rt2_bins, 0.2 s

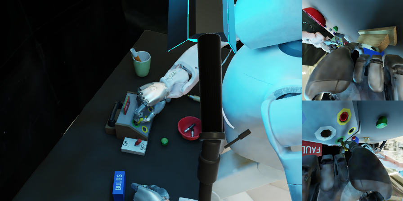R 451 85 93, 25 62 -74, -66 -45 -60, 8, tips -37 -93 192, -34 -105 192, -20 -80 96, 0 -81 91, 19 -87 80. L 341 307 51, 28 -61 -74, 91 42 0, 6, tips -36 92 192, -36 106 192, -19 77 100, 2 78 95, 21 84 84. Camera 150 739 984, 25 -63 -73, -93 -36 0

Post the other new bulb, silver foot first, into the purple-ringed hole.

0 132 128 123 128 128 128 197 128 128 128 128 128 128 128 128 128 128 128 128 128 128 128 128 128 128 128 128 128 255 128 128 128 128 128 128 128 128 128 128 128 128 128 128 128
